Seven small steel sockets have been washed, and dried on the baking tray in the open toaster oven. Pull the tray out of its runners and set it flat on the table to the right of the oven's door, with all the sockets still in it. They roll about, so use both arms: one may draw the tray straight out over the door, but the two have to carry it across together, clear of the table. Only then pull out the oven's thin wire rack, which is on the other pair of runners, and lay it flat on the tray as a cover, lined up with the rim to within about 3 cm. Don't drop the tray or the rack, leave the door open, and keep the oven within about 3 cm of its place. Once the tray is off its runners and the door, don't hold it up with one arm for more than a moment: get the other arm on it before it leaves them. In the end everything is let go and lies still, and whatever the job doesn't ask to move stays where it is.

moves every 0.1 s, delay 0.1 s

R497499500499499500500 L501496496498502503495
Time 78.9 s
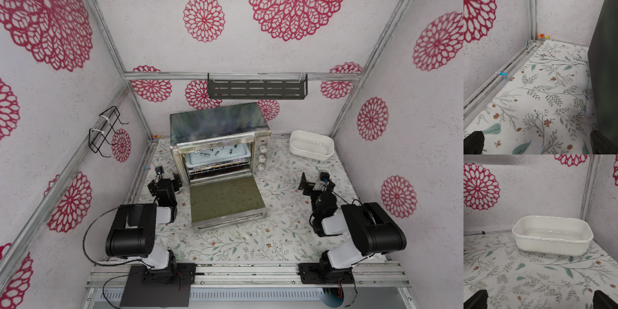C551 R592687375516501599599502484092 L415695378461528588592505539092

R494498499497499500500 L502492492497504505495
R485494498494497501495 L503484483494508511487
R477490497492496502495 L503476477493510515490
R472489497489495502493 L503474474490512519485
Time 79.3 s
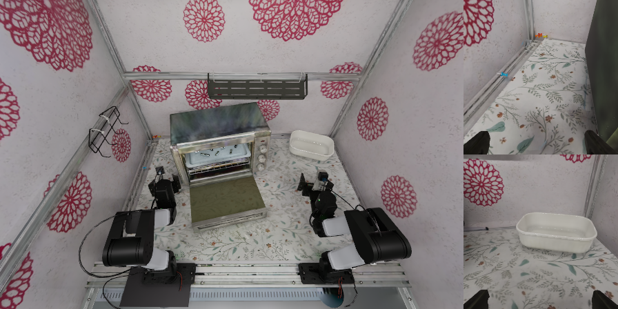C551 R589686374513504599599501487089 L416692375464529589593511534080

R472494498485496502500 L504479473487513520490
R472500497481496502494 L508487474484514521485
R473504496479496501500 L512493476482514521490
R473506494479497501494 L517495481481514521490
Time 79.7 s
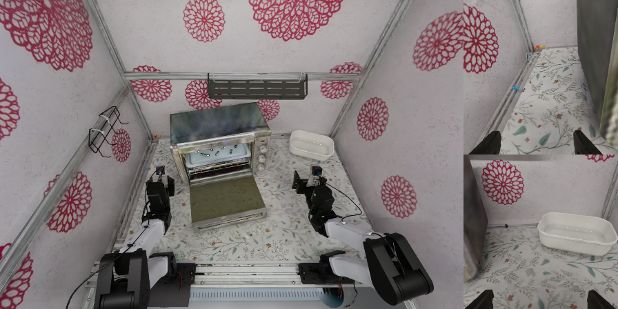C551 R578679374505513599600502495081 L417680368469527591593531522061

R473504493479497501495 L520492486482514521495
R473502492480497501493 L526488493484515522495
R474497491481497502500 L528487495486515522500
R474495491483497502494 L530488498487514522500
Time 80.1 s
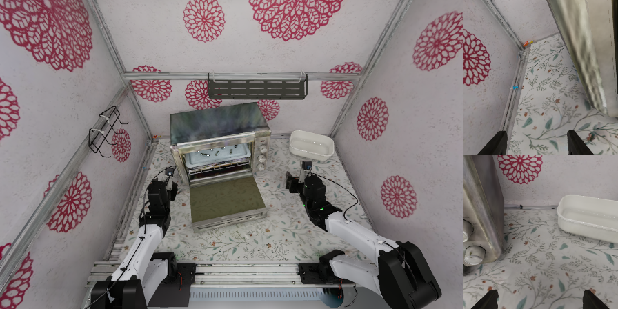C551 R567678372497531595600503502073 L424678365478536591586550501052

R474494490483497502500 L529487499488511522500
R473494491483497502494 L529484501489510522495
R473495491482497501495 L527484502489509522495
R472496491482496501494 L525485502489509523500
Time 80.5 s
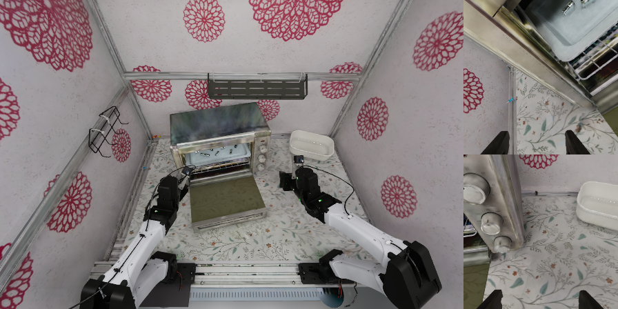C551 R557674371491544589600506508066 L437674366486543589573566479048

R472496490482496501500 L525486502490509523500
R471496490483495502494 L525486502490509523500
R469496489482495502495 L526486502490509522500
R469495488482494502493 L525484502491509522493
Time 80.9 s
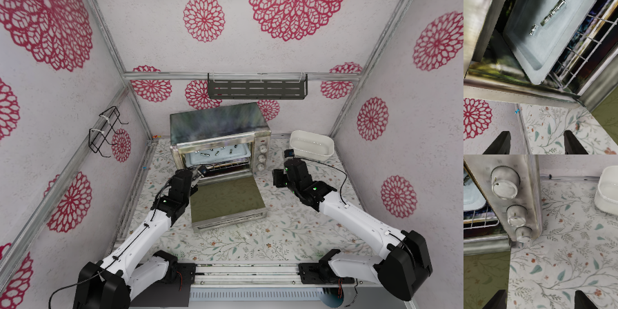C551 R548671369486557581599508512059 L449671367489550586553576462047

R468494488482494502495 L525484502491509522493
R471494488483495502494 L523486501491508521495
R474496488485495502500 L519487501492507519500
R479498489487496502500 L514489500493506517500
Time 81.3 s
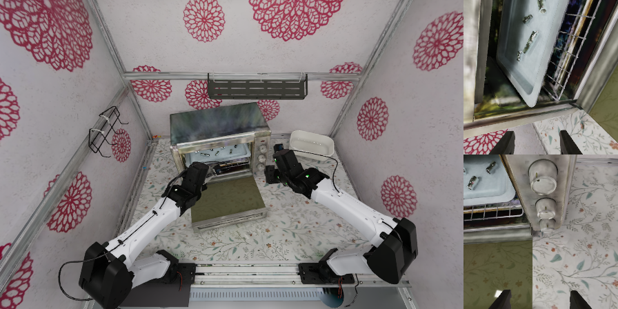C551 R538667368480568571598512517051 L461667369490556582532580449039

R487500490490497501500 L505492499496503512500
R489499492492498501495 L504492499497502510500
R489497493493498501495 L504492500497502509500
R487495495494498501500 L507489501498502508500
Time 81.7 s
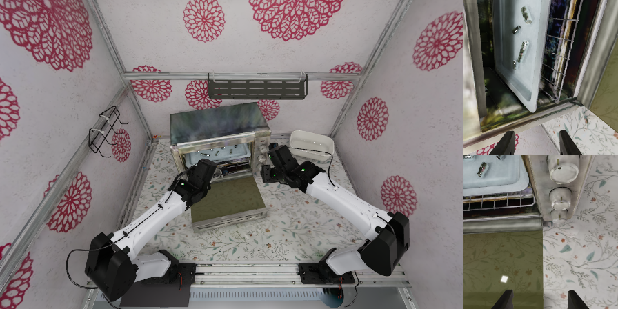C551 R534667366478574563597514518047 L465666369489560579519579442039

R487495496494498502500 L507489502499502507500
R488496496495498502500 L505490501499501507500
R489496496495498501500 L505491501499501507500
R489496496495498501500 L505490501499501507500
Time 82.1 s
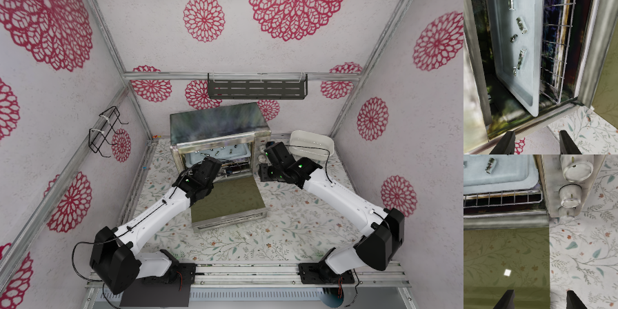C551 R531666366476577560597515520046 L468665370488562578513578439039

R490496496496499501500 L503491501500501506500
R493497497497499501500 L500491501500500504500
R496498497 L498492501501499503500
R496498498 L498492501
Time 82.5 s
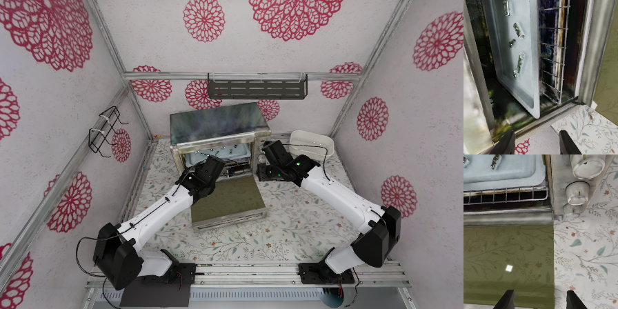C551 R529666365475578557597516520046 L470665370488563577508578437039

R496497499 L498492501
R496497500 L498492501
R497497500 L499493501
R498499499 L499495501
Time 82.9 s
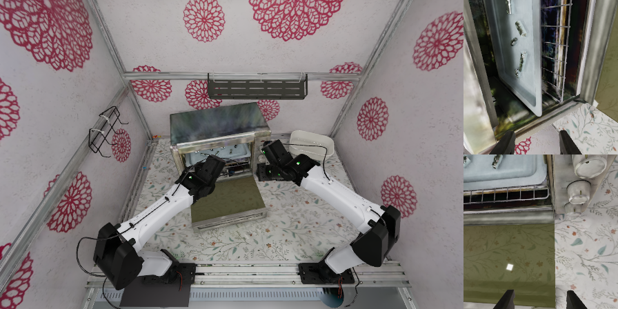C551 R529665365474579556596517520046 L470664370486562577507578438039

hold
hold
hold
hold
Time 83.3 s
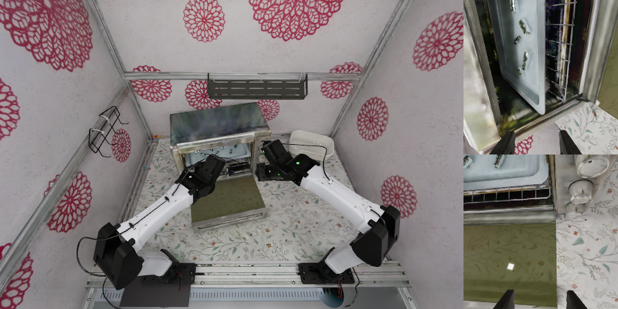C551 R528665365474579556596517520046 L470663370485562577507579439039

hold
L499507507
L498513514
L497522524
L495530531
L495534532
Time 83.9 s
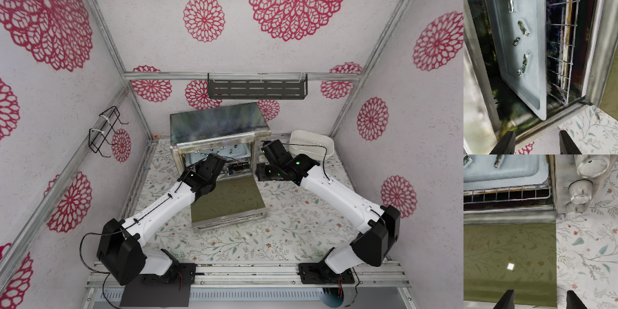C551 R528665365474579556596517520046 L469666374484562577506579438039

L498530532501502497500
L500524529502502496500
L501518526503502496500
L501514520502502496500
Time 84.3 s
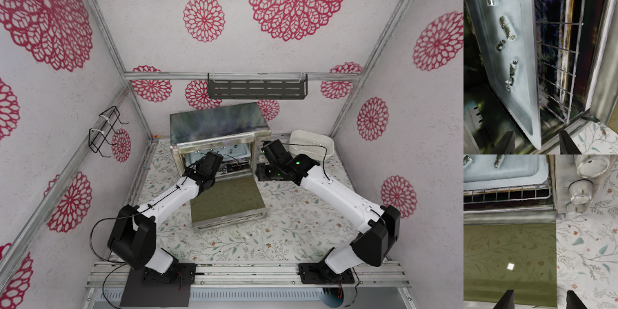C551 R528665365474579556596517520046 L467675383482562576506578438039

L500513516501502497500
L499512514501502497500
L499512513501502497500
L499511511501502497500
